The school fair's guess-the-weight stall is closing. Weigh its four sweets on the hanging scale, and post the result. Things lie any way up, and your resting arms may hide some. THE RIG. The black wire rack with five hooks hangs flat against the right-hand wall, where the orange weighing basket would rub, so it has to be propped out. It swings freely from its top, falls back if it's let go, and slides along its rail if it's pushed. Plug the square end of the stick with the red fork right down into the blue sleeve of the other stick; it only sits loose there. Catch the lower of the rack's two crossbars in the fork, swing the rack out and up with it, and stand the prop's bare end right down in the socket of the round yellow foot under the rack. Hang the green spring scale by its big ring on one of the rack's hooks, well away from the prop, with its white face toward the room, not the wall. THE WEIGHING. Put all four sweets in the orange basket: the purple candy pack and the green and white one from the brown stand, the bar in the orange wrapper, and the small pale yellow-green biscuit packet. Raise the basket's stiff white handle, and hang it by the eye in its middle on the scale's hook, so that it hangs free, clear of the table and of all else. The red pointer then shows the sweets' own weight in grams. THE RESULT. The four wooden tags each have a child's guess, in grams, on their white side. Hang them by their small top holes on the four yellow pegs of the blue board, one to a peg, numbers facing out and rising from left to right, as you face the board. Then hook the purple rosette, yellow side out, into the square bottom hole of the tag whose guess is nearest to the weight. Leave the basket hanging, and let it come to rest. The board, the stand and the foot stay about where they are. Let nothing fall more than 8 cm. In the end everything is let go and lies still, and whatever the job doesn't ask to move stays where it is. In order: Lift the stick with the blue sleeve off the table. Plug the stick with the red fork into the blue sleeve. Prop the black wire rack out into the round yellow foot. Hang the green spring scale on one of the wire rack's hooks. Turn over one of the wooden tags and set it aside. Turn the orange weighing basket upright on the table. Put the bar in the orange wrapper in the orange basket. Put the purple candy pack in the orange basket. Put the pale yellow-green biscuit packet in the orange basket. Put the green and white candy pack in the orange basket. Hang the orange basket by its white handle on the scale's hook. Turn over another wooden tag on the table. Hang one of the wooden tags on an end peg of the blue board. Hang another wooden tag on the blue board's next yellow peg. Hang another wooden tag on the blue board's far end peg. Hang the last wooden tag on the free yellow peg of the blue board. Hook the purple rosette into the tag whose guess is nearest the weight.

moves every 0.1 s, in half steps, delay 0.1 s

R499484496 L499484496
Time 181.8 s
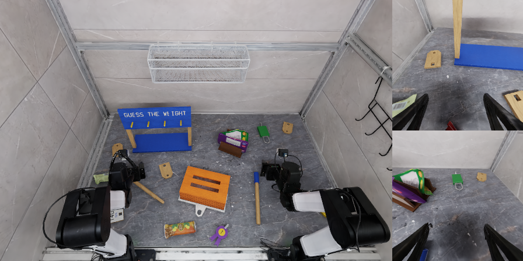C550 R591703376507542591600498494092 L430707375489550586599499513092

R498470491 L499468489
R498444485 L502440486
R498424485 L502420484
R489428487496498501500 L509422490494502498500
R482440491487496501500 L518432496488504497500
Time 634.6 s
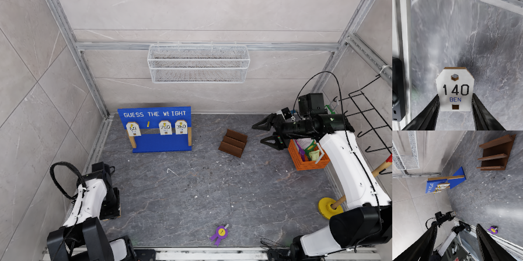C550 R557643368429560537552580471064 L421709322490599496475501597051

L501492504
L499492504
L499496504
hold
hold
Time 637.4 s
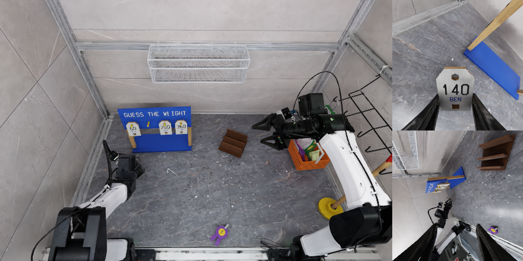C550 R557643368429560537552580471064 L435703371481567572578466552051

L529424562549530542490
L531420556551528540490
L532416550553526541490
L534410544555524541490
L538404537557522542490
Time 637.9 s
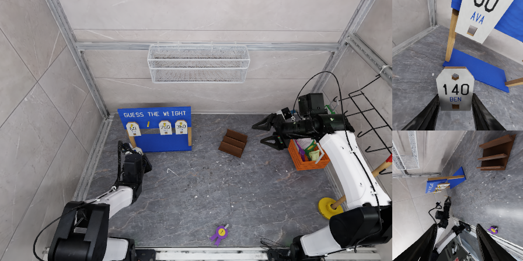C550 R557643368429560537552580471064 L443695378487547587593476527051

L539396531558522540490
L538390520560518541490
L536386514562516539490
L531396514557512534490
L526404519554508531490
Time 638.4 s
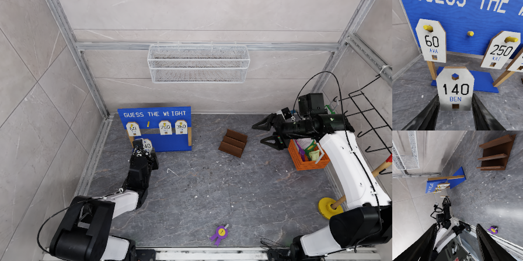C550 R557643368429560537552580471064 L453684382495523597599493507051

L510422525544504520490
L501436527536500512490
L493440525530498506490
L495438528529498501490
L493440527527498501490
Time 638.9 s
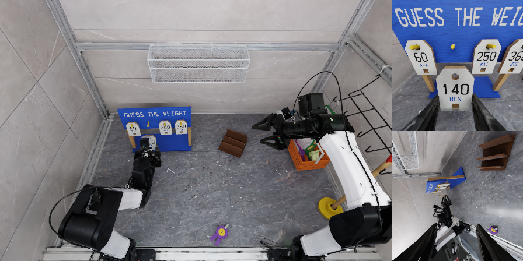C550 R557643368429560537552580471064 L455682386496514599600502504051

L491448527525498500490
L491452525523498500490
L493452519523500500490
L494450513523500500490
L496450509523500500490
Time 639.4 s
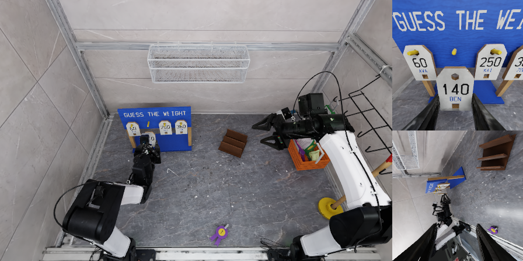C550 R557643368429560537552580471064 L454681389495513599600502505051

L497450510523500500490
L498450508523500498490
L498452508523500498490
L496454507521500499490
L497460505517500498490
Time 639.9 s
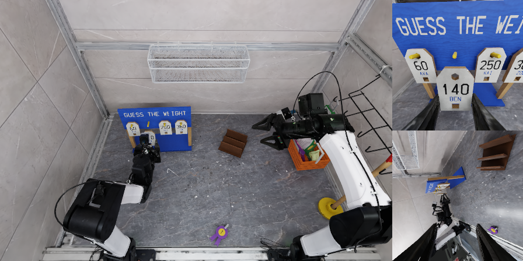C550 R557643368429560537552580471064 L454679389495510599600502505051

L499466504515500498490
L502476501511500499490
L502486499506500500490
L501496498
L501502498
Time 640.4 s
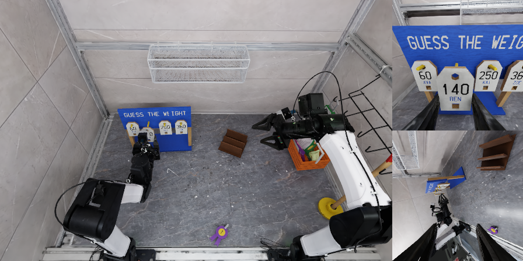C550 R557643368429560537552580471064 L454675390494503600600501506051

L501504498
L501506498
L501506498
L500506500
L500506500
L500506500
L500506500
L498504499
L499506504
L499506510
L500506515
L501500519
L500496515
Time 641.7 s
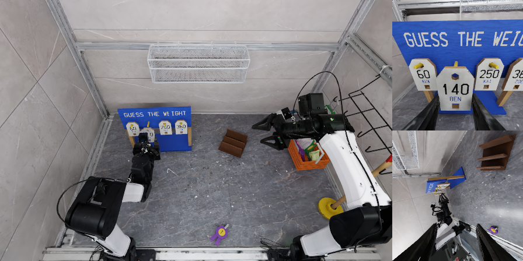C550 R557643368429560537552580471064 L454676391494504600600502506051

L499494510
L498494506
L497492503
L499492504
L499492504
L499492504
L499494504
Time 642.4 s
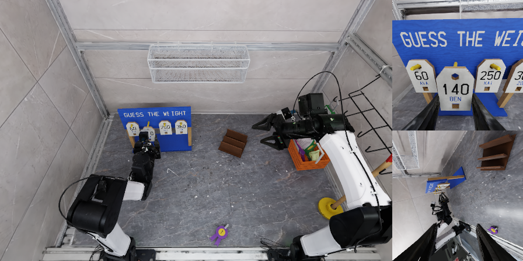C550 R557643368429560537552580471064 L454676392494504600600501506051

hold
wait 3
L499502502
L498502506
L498502508
L497500510
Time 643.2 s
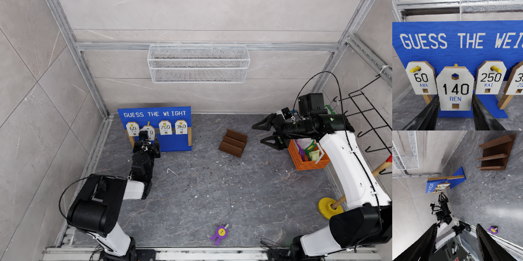C550 R557643368429560537552580471064 L454676393494503600600501506051

L498500506
hold
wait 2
L499502502
L498502506
L500502508
